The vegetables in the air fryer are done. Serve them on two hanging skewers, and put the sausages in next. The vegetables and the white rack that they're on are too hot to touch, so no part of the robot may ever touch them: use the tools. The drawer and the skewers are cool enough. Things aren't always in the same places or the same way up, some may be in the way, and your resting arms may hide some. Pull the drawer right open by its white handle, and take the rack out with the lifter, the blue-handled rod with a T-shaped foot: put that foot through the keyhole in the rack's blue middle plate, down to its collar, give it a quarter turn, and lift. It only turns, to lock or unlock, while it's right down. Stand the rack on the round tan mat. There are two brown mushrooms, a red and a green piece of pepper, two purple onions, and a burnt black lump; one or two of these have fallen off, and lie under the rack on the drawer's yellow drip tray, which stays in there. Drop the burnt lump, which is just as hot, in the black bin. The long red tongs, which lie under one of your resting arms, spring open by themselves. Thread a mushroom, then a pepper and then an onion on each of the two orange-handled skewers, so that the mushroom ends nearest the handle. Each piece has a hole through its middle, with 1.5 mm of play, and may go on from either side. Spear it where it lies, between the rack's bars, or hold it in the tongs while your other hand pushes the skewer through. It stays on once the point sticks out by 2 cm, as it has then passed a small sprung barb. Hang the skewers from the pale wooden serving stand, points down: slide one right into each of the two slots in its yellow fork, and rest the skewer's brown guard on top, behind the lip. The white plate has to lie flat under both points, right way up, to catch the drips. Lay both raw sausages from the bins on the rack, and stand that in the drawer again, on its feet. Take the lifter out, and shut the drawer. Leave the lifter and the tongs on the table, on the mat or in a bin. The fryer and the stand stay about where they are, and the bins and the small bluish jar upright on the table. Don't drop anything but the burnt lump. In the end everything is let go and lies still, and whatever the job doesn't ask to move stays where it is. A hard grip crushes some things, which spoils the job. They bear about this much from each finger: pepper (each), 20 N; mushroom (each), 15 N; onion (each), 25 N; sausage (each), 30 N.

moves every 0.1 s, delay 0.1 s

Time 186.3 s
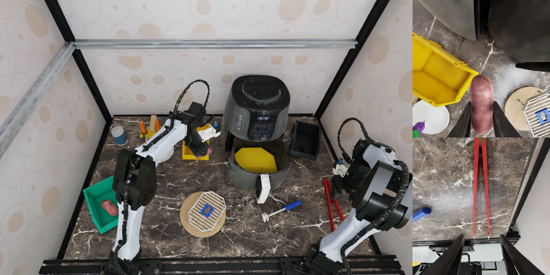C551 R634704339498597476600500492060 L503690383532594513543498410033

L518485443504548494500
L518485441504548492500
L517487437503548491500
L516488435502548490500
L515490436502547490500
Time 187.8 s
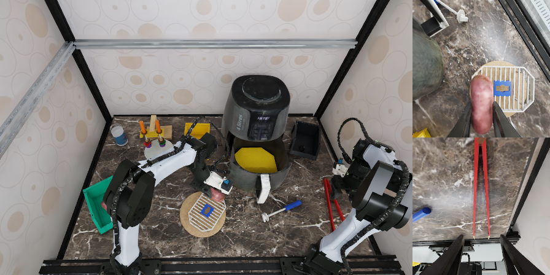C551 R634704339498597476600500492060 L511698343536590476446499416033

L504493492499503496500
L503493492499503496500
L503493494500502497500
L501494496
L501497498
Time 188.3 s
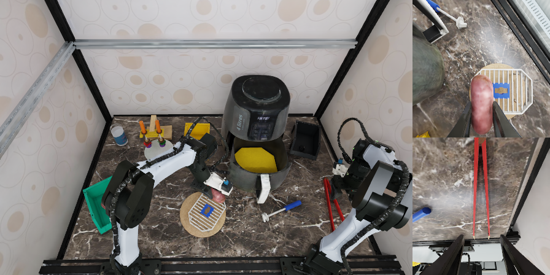C551 R634704339498597476600500492060 L512696341539588474444501417033

hold
hold
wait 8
R490500499499510501500 L500510503
R481501500498520502500 L501518505501500499500
R466502499496532504500 L500523504
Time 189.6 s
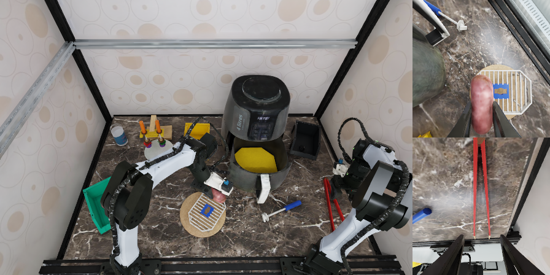C551 R633704340497597477599500486060 L512696341540588475444501417033

R454503499495539505500 L499524503
R447504499494543506494 L500522504500499500500
R445503499494545506494 L500521504
R445501501494546506493 L499516503
R446499503495547505500 L499513502499500501500
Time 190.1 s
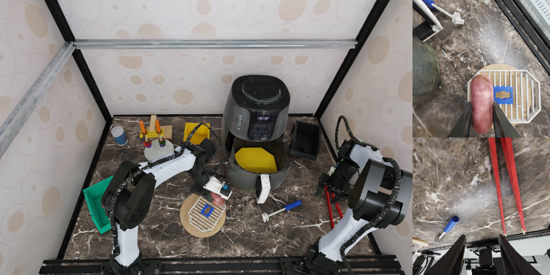C551 R614708339480594474582502443053 L512702340540588475444502417033

R447497506497546504495 L499509503
R449496509498545504500 L499508503
R455499510500539503495 L499508503499499501515
R461502511501533503500 L499507503499500501515
R474510508502523502500 L498507502498499502509
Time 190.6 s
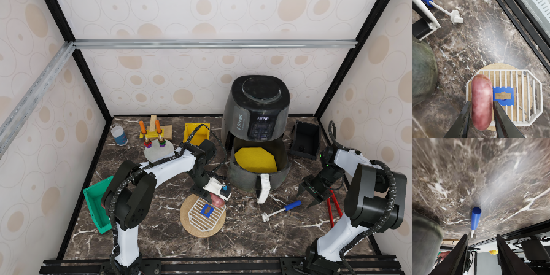C551 R595709339465591480548499412046 L512703340540588475444501417047

R484516507503514501500 L497507499497500502500
R492512505503507500500 L496492497497500502500
R496504504502503500500 L495477495497500502500
R498499504 L497462499499497501500
R498498503 L498453503500495500500
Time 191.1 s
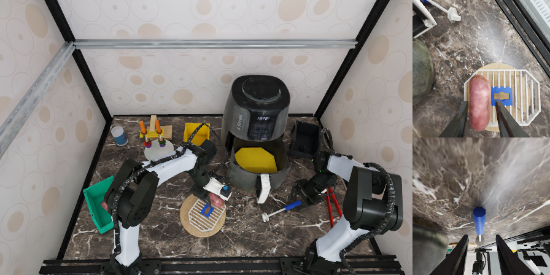C551 R591714338463591482539498408046 L512701340538588472444497417047

R498498503 L491457506502485499500
R498498503 L483463508503476498500
R498498503 L469475506502465498500
R498498503 L460487505501458499500
R498499503 L456494506501455500500
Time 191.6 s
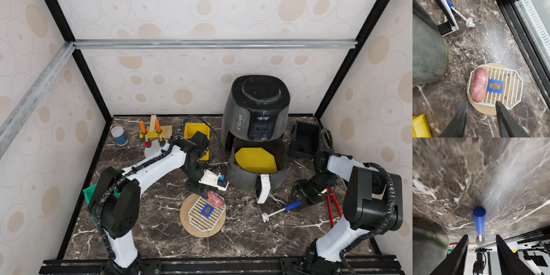C551 R591714338462591483539498408046 L504691340545588483468498405047

R499499502 L455495509502454501500
R500499502 L455495511503454501500
L453496511503453502500
L452497510503453502500
L451498509503453502500
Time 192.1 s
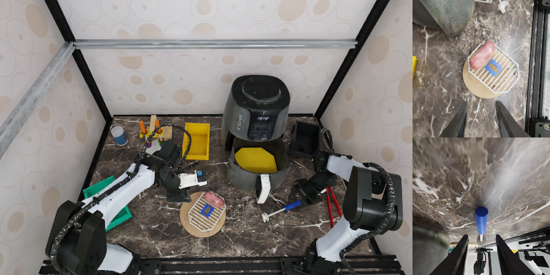C551 R591714339462591483538499408046 L486691339546589507522496403047

L450498509503453502500
L449498509503453502500
L449498509503453503500
L448499508503453503500
L447499507504453503500
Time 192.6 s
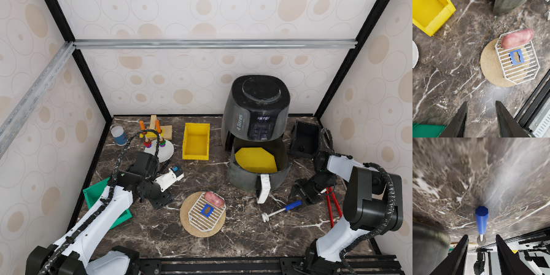C551 R591713339462591484538500408046 L468691338534590529570497428047

L446499506504452503500
L446498506504452503500
L445498505504452503500
L444499504503452503500
L443499502503452503500
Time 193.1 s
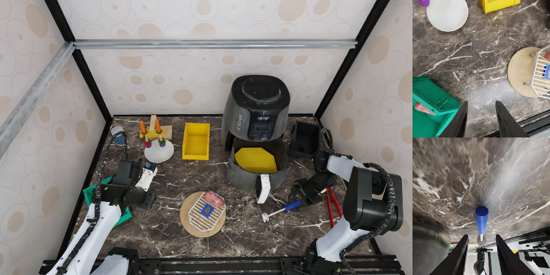C551 R591713339462591484538500408046 L450692339513590543597498476047

L443498500503452503500
L443498499503452504500
L443498498504453504500
L443498497504453504500
L442498497503452504500
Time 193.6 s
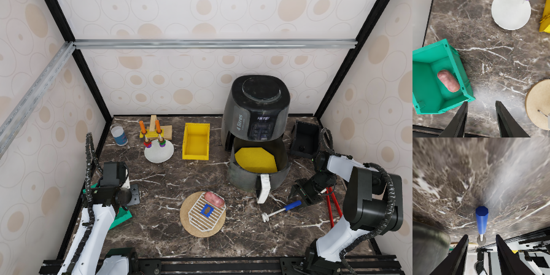C551 R591713339462591484538500408046 L432692338488590543595498530047

L443497498503453505500
L446494503505456506500
L447489508509460507500
L456496513511470508500
L464506515511479508500
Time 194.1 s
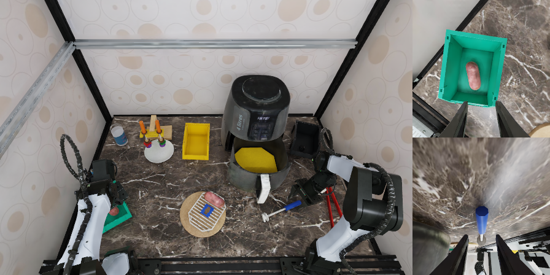C551 R591713339462591484538500408046 L416696337471591529571500571047

L477519508506487507500
L485530497501492506500
L487519497501494506500
L486505501503494507500
L485494506505494508500
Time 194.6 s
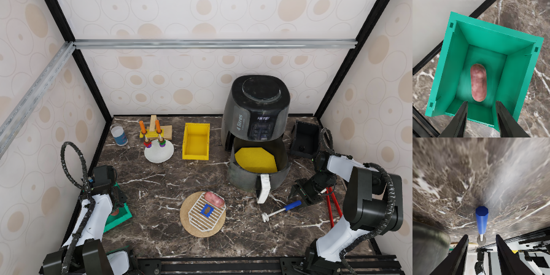C551 R591713339462591484538500408046 L414706336469591526566500575047

L486493505504495507500
L487494502503495507500
L488495501502495507500
L489496500502495506500
L492497499501497504500
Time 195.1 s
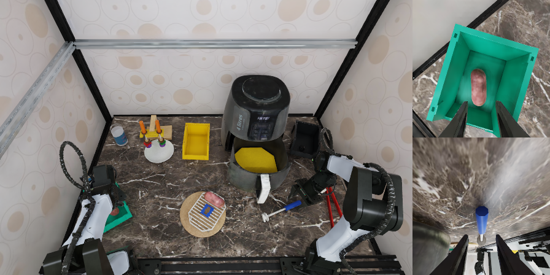C551 R591713339462591484538500408046 L412705337465589528564501577047

L495498499
L498499499
hold
hold
hold
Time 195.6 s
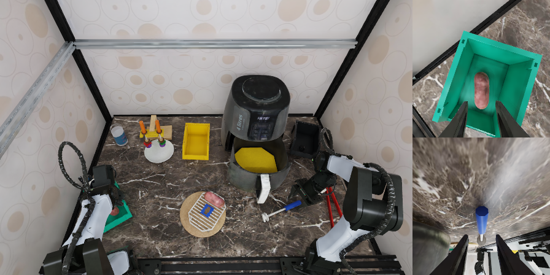C551 R591713339462591484538500408046 L411705337462588528563502578047

hold
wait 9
R499508503502500500500 L504505503501505493500
R499517505503499499500 L507510506502510486500
R499522503 L504514505503511482500
R498524498499499500500 L502516506503511481500
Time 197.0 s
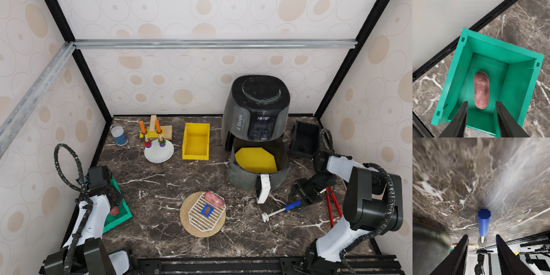C551 R591715340463592487539502408046 L410706337471591530564495577047

R498519496 L501517507502509485500
R498514495496500501500 L500515508502507489500
R498509495497500501500 L500514510503505495500
R498508495497500501500 L499514510503503498500
R498508495497500501460 L501517508502502499500
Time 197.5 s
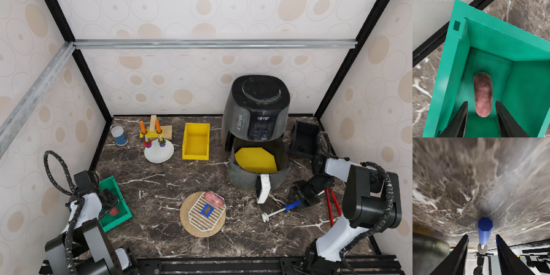C551 R591718340463592487539502408046 L409713337483594530565487575047

R498508495497500501460 L502518506
R498508494497500501476 L503513504500502499500
R498508495497500501484 L503508503
R497507492495500501484 L503506501
R496506489494500501484 L504506500
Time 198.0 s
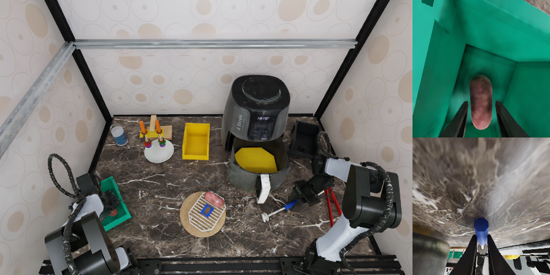C551 R591718340463592487539502408017 L409716337484593532565486575047

R496493487493500502490 L504506500499501498495
R495479484492500502490 L504506500498501498495
R496468487493500502490 L504505500499501498493
R498458495497500501490 L503504501499501498493
R500464505502500499490 L502502502500501499493
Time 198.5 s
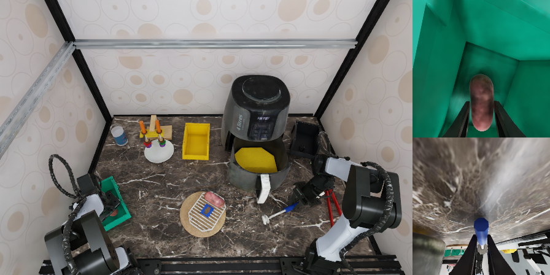C551 R590714337462590481539497408017 L409717337485594530565486575038

R500500500500500500490 L500500500500500500493
R500500500500500500490 L500500500500500500493
L500500500500500500493
R501494504 L500500500500500500493
R501493504 L500500500500500500495
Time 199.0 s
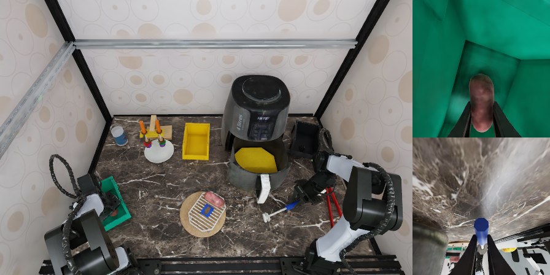C551 R590713338462590481539497408017 L410718337485594530565486575033

R501493504 L500500500500500500506
R502500506503500499490 L505491491497500498500
R502506508504500499490 L509482482493501496500
R502509506503500499490 L509464480493501496500
R501511501 L504448484496501497500
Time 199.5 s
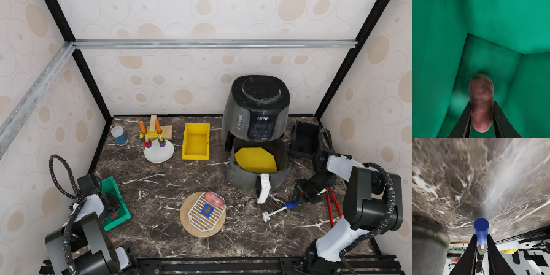C551 R591714340462591484539500408017 L412715333488596525564488575033

R500508497499500500490 L503441492499504499500
R499504497 L505443492499507500500
R500501499499500500516 L517454496498516500500
R500501498499500500516 L526461500498524501500
R500501499499500500514 L538468506499534501500
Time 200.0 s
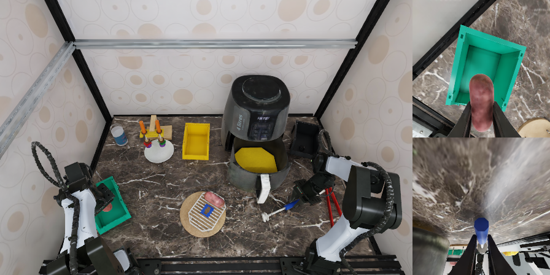C551 R591716339462591484539500408031 L414695334489595528573488568033

R500501500 L545472510499540501500
R498505499 L549473512500543502500
R496508499 L549473513500544502500
R497507498 L550475511501546502500
R497504497 L549478509501547502500
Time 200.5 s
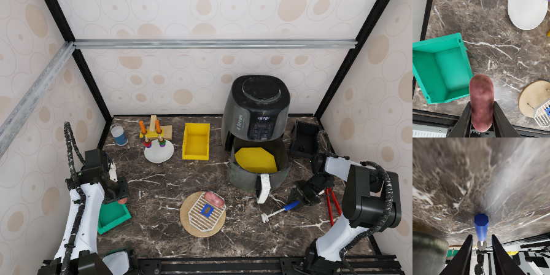C551 R590717338462591483539499408032 L433687340503595530598490520033

R499502499 L549483504501548502500
L548485501502548501500
L543487498503544501500
L538488496503541500500
R499500501500500500469 L536489494503539500500
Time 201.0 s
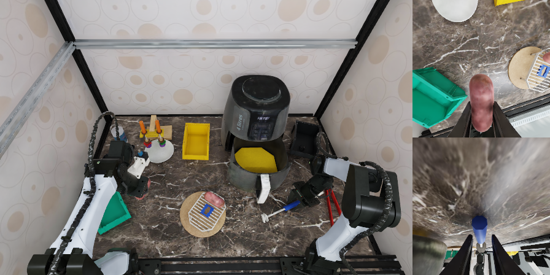C551 R590718338462591483539499408032 L451684340518595524592492463033

R499499500500500500469 L536490494504539500500
R499499501500500500484 L537492491504541500500
R500499500500500500484 L537493489504542499500
R500499498499500501484 L537494488504543499500
R499498496498500501490 L538495487504543498500
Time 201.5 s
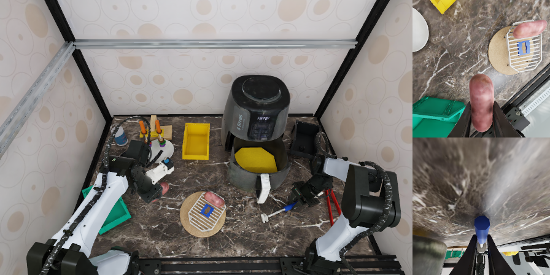C551 R590718338462591483539499408017 L465685337526595514563494422033

R499487494497500501490 L539496485504544498500
R498476492496500501490 L539497484504544498500
R499467495 L538496484504544497500
R500461501501500500490 L538496484504544497500
R501470503 L538496484504544497500
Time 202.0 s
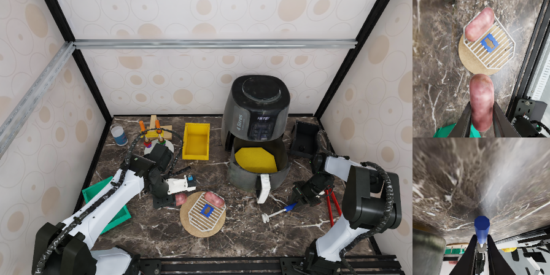C551 R590712338462591481539497408017 L479688330529596500512496401033

R500482502502500500490 L538496483504544497500
R500490499 L538497483504544496500
R500493500 L538497484503543496500
R500493500 L536500488503537496500
R500493500 L534503491503531495500
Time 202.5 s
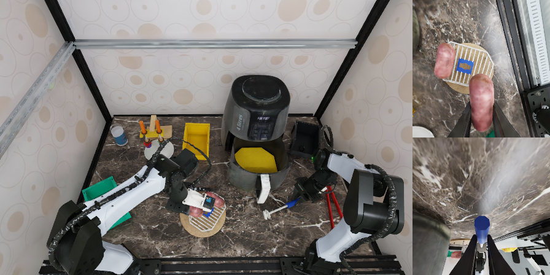C551 R590710338462591482539498408017 L493690323526596488459499409033

R500493500 L521511493501519496500
R500493500 L511518494499510497500
R500493500 L505513495498505498500
R500494501 L502508494497503499500
R500496501 L503501496498502498500
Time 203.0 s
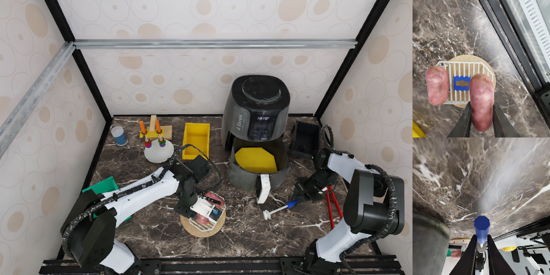C551 R590708338462591482539498408017 L497697322524596485446500416033

R500498501 L503498496498502498500
L502498495497502498500
L501498494497502498500
L501498494497502499500
L500499495
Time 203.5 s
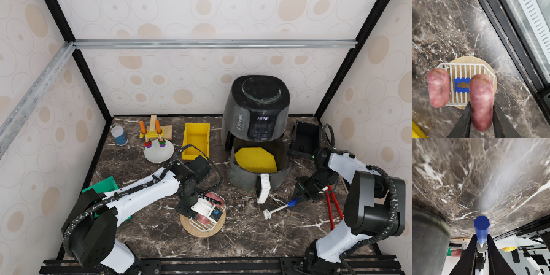C551 R590708338462591482539498408017 L498696322526595485445501417033

L499499496
L499499497
hold
hold
hold
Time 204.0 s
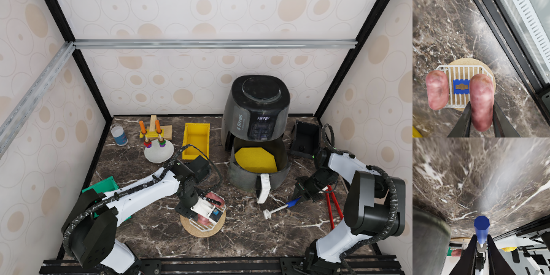C551 R590708338462591482539498408017 L498696321526595483444500417033

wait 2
R501509504502500500490 L503507504502500498500
R502519508504500499490 L506515507503500497500
R501526506503500499490 L504520505
R500531501 L502521504501500499500
R500529496497500500490 L501518503
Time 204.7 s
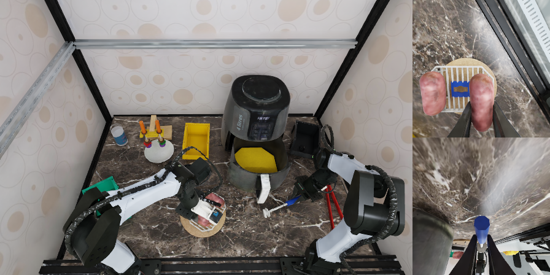C551 R590712340463592486538502408017 L498701321525595483444500417033

R500524495497500501490 L501515502
R499517495 L500511501501499500500
R499512493 L499507501
R499509494497499500518 L500504502
R499508494497500500518 L500504501
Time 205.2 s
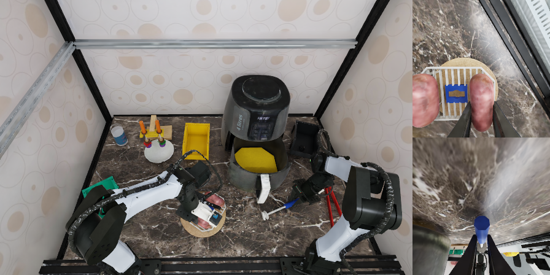C551 R590716340462591485538501408019 L498704321526595483444500417033

R499508494497500500515 L499504501
R500508494 L499504501
R499508494 L499503501
R500506496
R501503499 L500501501500499500516
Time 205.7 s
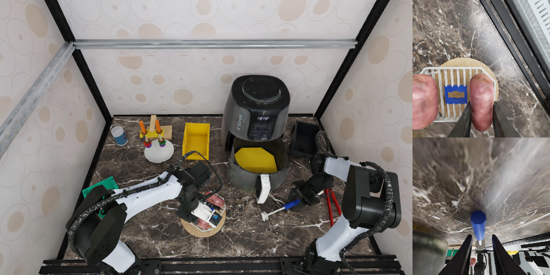C551 R589717338462591483538499408033 L499704321526595483444501417033

R501502502 L499501501500500500516
R501504502501499499500 L497501498499500501510
R501506502 L495501496498500502500
R501507500 L493489494497499503500
R501508499 L491478491496499504500
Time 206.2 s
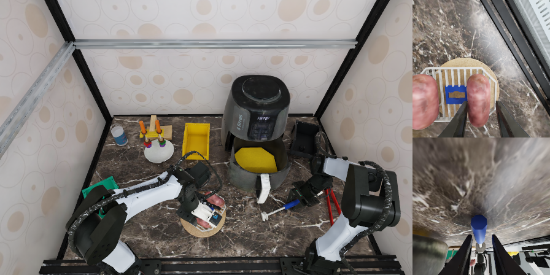C551 R589719339462591483538499408034 L499705321526595483444501417048

R501506498 L492463495497497503500
R501503499499500500500 L495452499499495501500
L491454505501487499500
L484463508502478498500
L471475509501468498500
